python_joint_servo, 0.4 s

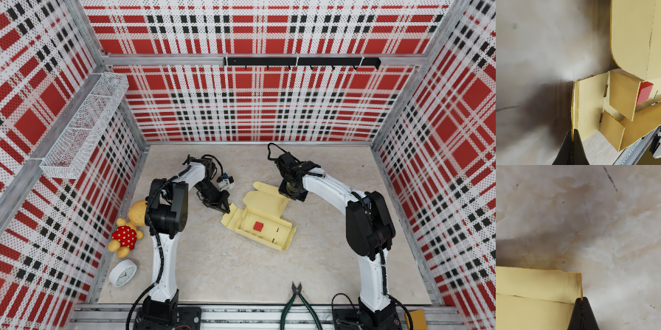R joints 29 122 97 -52 13 53, 420 -113 75, 30 -8 -95, -43 -90 -6, 1. L joints -10 132 99 -69 35 20, 369 147 31, -26 -53 -81, -34 -73 59, 1. Camera -96 57 911, 62 1 -78, 1 -100 0
right.servo_j([0.508, 2.129, 1.698, -0.910, 0.226, 0.925])
right.gripper.move(0.001)
left.servo_j([-0.173, 2.296, 1.719, -1.197, 0.606, 0.342])
left.gripper.move(0.001)

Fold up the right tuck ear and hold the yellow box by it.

right.servo_j([0.504, 2.144, 1.696, -0.966, 0.264, 0.940])
right.gripper.move(0.000)
left.servo_j([-0.186, 2.299, 1.724, -1.206, 0.584, 0.354])
left.gripper.move(0.000)
